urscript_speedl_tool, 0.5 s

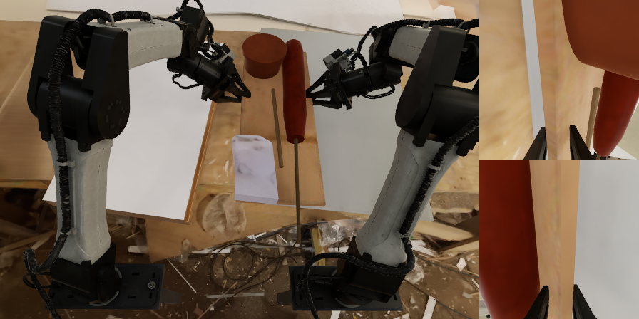R 187 522 464, -80 58 12, 58 81 -4, 23. L 22 522 463, 78 62 -4, 62 -78 -1, 22. Camera 597, 2 88 48, 100 -2 0

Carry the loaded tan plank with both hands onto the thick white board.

speedl(in_tool([-0.009, -0.144, 0.228, -0.01, -0.08, -0.16]), a=5) # right
rq_move(255) # right
speedl(in_tool([-0.017, -0.120, -0.219, -0.12, 0.07, -0.08]), a=5) # left
rq_move(255) # left
